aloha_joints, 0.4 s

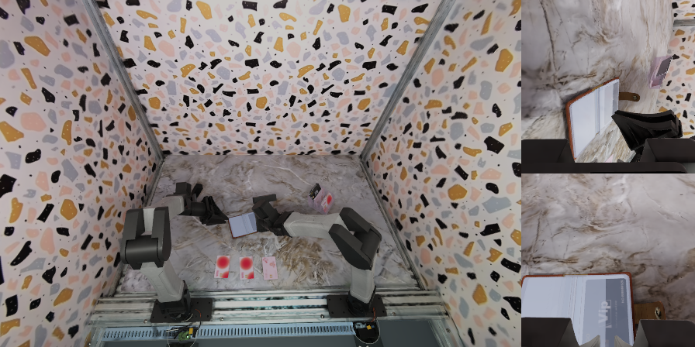R joints 51 111 66 -5 17 32, 311 31 22, 62 29 -73, 27 -95 -14, 16. L joints 4 101 56 -28 55 -22, 303 178 86, 23 -80 -55, 18 -52 83, 22. Camera -133 61 883, 66 -4 -75, -3 -100 3
[0.078, 1.762, 0.975, -0.489, 0.958, -0.382, 0.30, 0.889, 1.943, 1.146, -0.082, 0.300, 0.551, 0.21]

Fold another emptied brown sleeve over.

[0.078, 1.762, 0.975, -0.489, 0.958, -0.382, 0.30, 0.802, 1.896, 1.002, 0.119, 0.072, 0.625, 0.22]
